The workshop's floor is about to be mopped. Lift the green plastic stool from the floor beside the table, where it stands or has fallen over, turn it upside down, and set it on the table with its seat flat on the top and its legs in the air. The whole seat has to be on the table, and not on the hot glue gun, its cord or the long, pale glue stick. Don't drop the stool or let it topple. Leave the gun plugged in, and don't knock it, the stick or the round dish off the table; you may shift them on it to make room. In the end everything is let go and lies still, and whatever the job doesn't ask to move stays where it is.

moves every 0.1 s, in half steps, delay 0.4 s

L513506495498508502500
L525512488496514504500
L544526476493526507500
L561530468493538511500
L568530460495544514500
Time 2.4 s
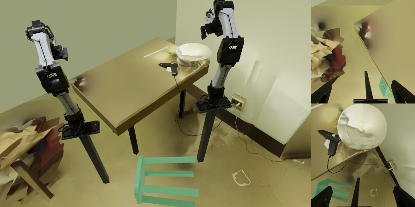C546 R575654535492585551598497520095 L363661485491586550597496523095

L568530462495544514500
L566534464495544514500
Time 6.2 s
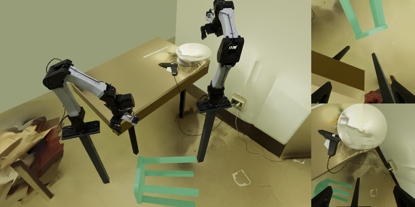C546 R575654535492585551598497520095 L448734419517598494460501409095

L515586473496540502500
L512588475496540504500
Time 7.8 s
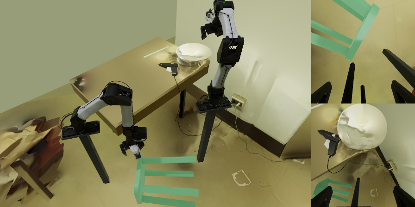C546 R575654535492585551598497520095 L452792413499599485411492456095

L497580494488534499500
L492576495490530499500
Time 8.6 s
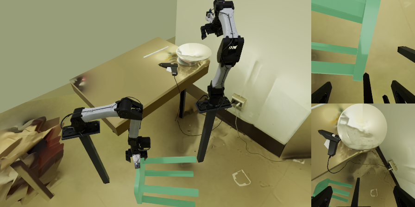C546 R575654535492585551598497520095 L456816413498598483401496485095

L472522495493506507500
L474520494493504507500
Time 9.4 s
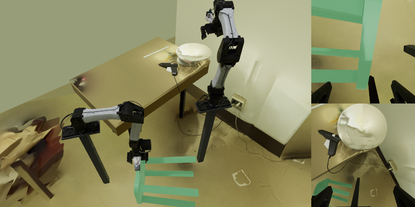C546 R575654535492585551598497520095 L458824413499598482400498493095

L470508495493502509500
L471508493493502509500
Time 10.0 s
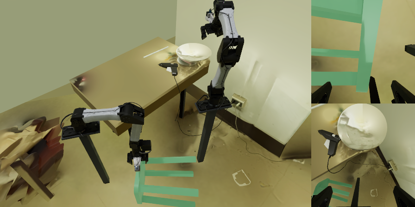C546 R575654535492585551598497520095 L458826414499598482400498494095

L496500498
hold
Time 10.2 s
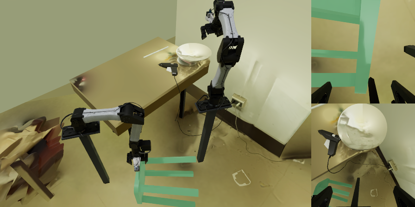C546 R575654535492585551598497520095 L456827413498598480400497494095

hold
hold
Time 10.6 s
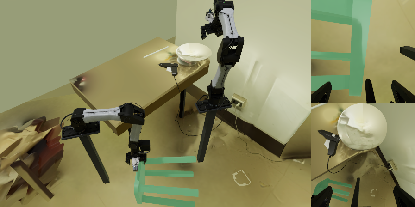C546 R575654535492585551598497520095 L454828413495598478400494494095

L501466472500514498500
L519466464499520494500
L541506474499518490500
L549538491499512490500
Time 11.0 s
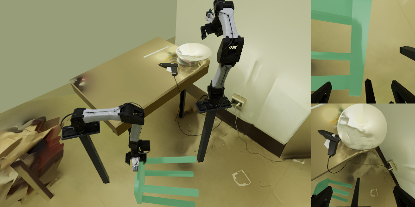C546 R575654535492585551598497520095 L453827413495597478400493494095

L546564504499506492500
L511582509
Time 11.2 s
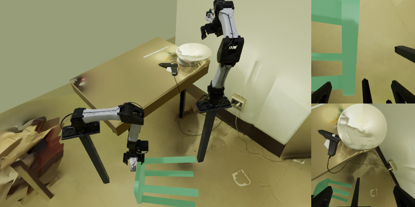C546 R575654535492585551598497520095 L450826412492597478401491495095

L485586513
L483580510
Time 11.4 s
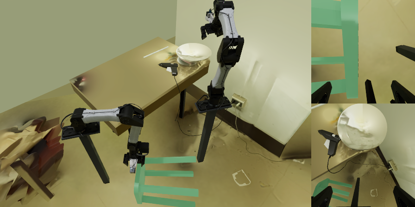C546 R575654535492585551598497520095 L453826409493597478400493502095

L491570505500500502500
L500550504
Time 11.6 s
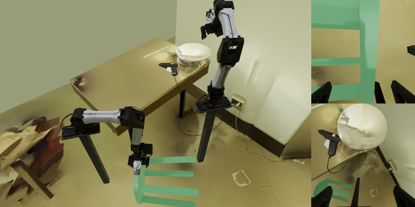C546 R575654535492585551598497520095 L459832409497597478400498504095

L504532502
L504516502500500498460
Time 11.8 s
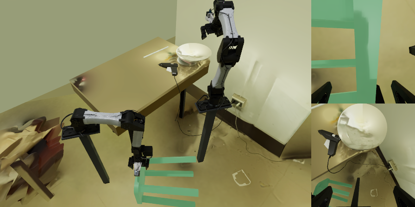C546 R575654535492585551598497520095 L457840410495597478400496504095

L502506502500500498460
L500504502500500498460
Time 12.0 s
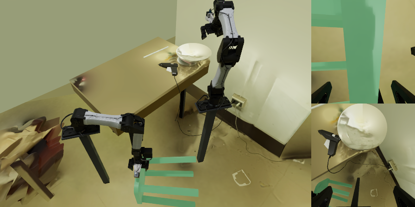C546 R575654535492585551598497520095 L457845410494597478400495504095

L500504500500498500460
L500504502500498500460
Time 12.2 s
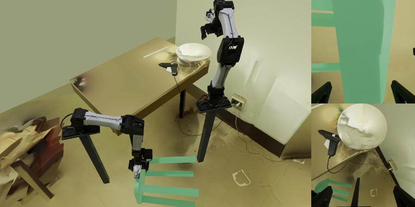C546 R575654535492585551598497520095 L457848410495597478400496504085

L506504501500498498470
L506504501500498496470
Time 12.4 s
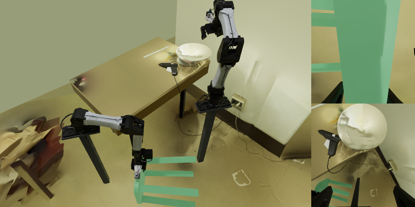C546 R575654535492585551598497520095 L457849410495597478400496504051

L506504501500498496470
L508486501
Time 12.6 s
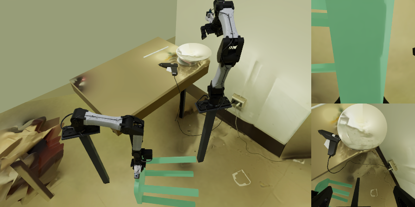C546 R575654535492585551598497520095 L456849410494597478400495505030

L510468501
L526436498503496486490
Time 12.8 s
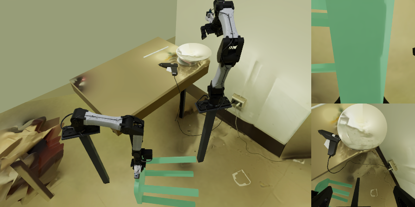C546 R575654535492585551598497520095 L456849410494597478400495505031

L551402493504492478490
L590366480508488461490
L614392483508488457490
L630426482504492454490
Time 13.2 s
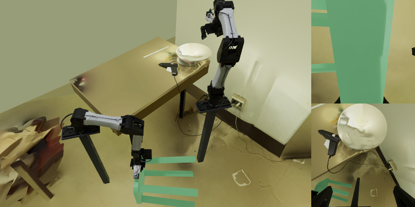C546 R575654535492585551598497520095 L454848410494597478400494504031

L646454486499496452490
L642460489498496456490
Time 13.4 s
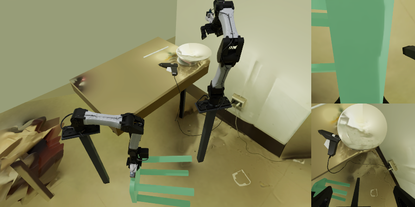C546 R575654535492585551598497520095 L447842411490597479400490503030

L645414475503494444490
L637414477503494448490
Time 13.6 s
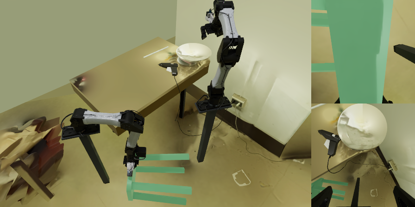C546 R575654535492585551598497520095 L444836410489598482401489500030

L635422478501494450490
L628406466499494444490
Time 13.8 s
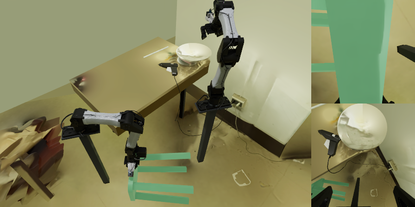C546 R575654535492585551598497520095 L446836410492598483400492500030

L615374455502492434490
L608380458504492440490
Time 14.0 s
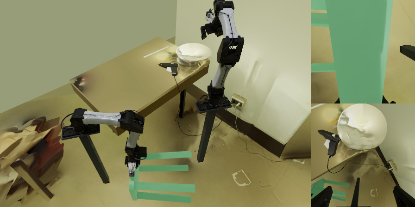C546 R575654535492585551598497520095 L449833410496599484400496499030

L614412464499494446490
L620404461500492436490
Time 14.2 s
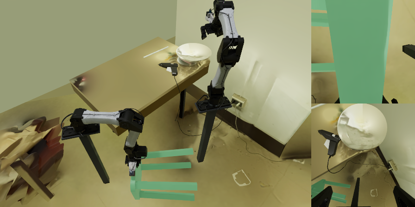C546 R575654535492585551598497520095 L451830409499599485400499498030

L617412471500490438490
L619416477499490442490
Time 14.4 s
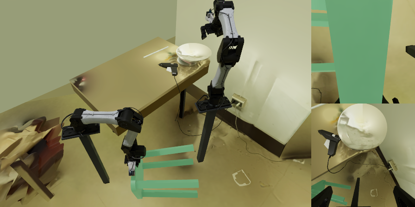C546 R575654535492585551598497520095 L451823407506599487400506497030

L616392461500492436490
L620400463498492438490
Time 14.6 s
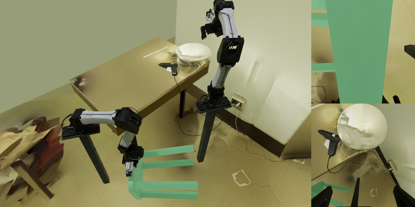C546 R575654535492585551598497520095 L451819404509599488400509499030

L626406466498494438490
L629430472495494443490
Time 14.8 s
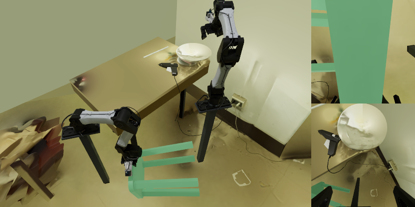C546 R575654535492585551598497520095 L451816404513599489401513497030

L622396459499492430490
L616398465498490434490
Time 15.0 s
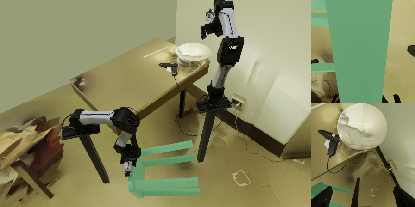C546 R575654535492585551598497520095 L450813403516598491401515498030

L620402467498490436490
L625422472493490441490
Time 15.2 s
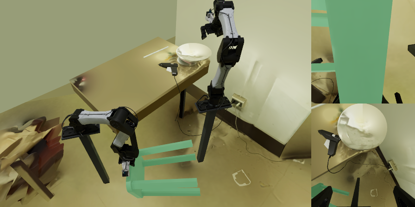C546 R575654535492585551598497520095 L449810401518598491402518499030

L629432474493490443490
L629434478493488445490
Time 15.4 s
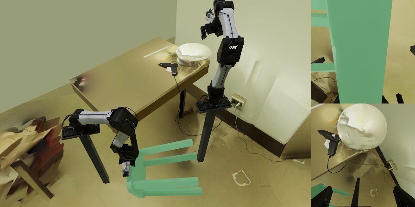C546 R575654535492585551598497520095 L450808401521597492402521499030

L618390461497488429490
L614392462496490431490
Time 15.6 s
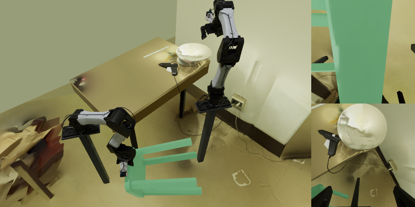C546 R575654535492585551598497520095 L449806400523597493403523501030

L608404464496492435490
L595388455492492431490
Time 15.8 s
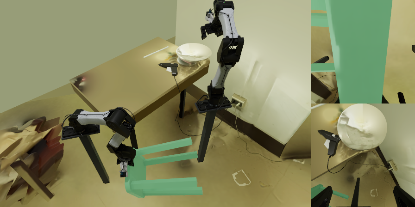C546 R575654535492585551598497520095 L449806399524597493403524500030

L575360449495488423490
L570370458497486429490
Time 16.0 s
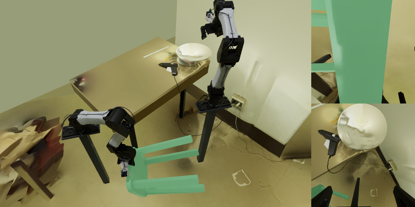C546 R575654535492585551598497520095 L451802399529596495404529499030

L577346455491482421490
L590378464486482430490
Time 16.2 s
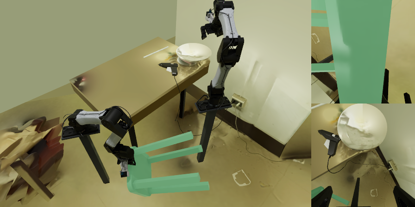C546 R575654535492585551598497520095 L454798397535594495406535500030

L587344468483474420490
L589366476485474426490
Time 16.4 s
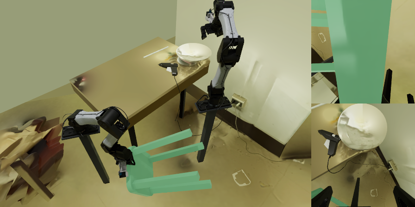C546 R575654535492585551598497520095 L453792395542591496409542502030

L584338478477468422490
L584362480478472430490
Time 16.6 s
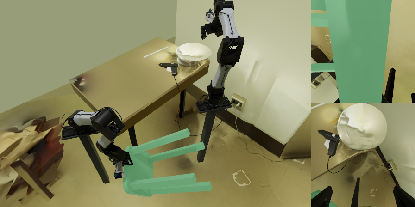C546 R575654535492585551598497520095 L452787392547588496412547504030

L580334485473466425490
L580356487476468431490
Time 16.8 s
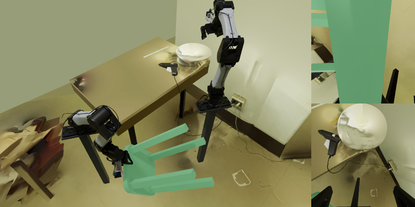C546 R575654535492585551598497520095 L453784391551586496414551503030

L579342497471462429490
L579368497474466435490
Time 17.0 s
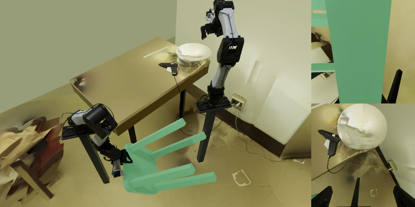C546 R575654535492585551598497520095 L454777390558581496419558500030

L574354507468460433490
L575346515464456430490
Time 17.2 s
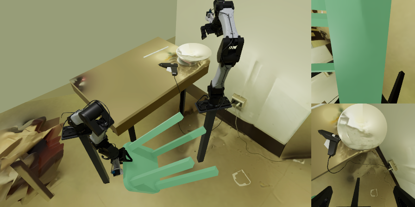C546 R575654535492585551598497520095 L455771389563578496422563496030

L569358513468460435490
L577350517464456430490
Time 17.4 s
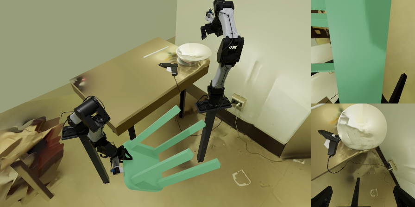C546 R575654535492585551598497520095 L456766388567574495426567491030

L571372513472462437490
L568368522470460437490
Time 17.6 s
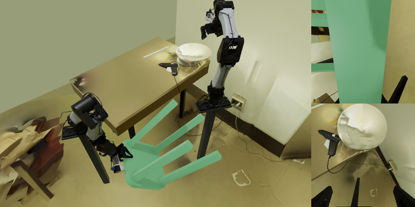C546 R575654535492585551598497520095 L457762389570571495429569486030

L571362533466456435490
L567370530470460437490
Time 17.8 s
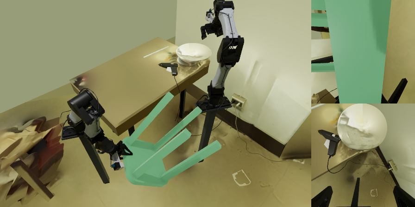C546 R575654535492585551598497520095 L458757389574567496433571479030

L569370531472460437490
L568372528474462437490
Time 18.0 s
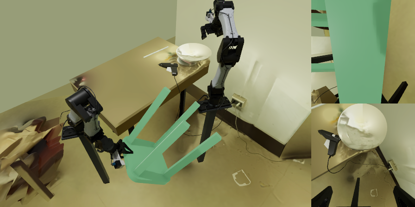C546 R575654535492585551598497520095 L459754389576565496437573474030

L562380520477468442490
L559388516481470444490
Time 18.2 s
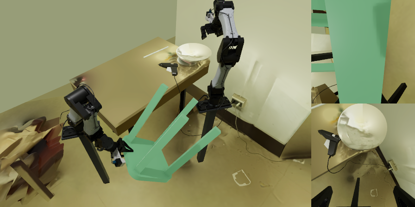C546 R575654535492585551598497520095 L460752391578563497440573469030

L557394513483474446490
L555398511485476446490
